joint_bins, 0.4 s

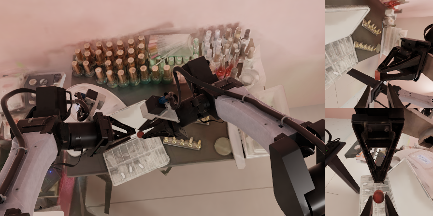R joints 20 112 76 -35 -64 -68, 323 51 142, -18 90 -41, 98 19 -1, 16. L joints 1 92 59 -41 59 -19, 315 93 156, 17 -85 -50, 9 -49 86, 23. Camera 42 36 823, 45 -4 -89, -9 -100 0

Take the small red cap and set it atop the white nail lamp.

128 128 128 128 128 128 28 122 130 125 142 126 117 60
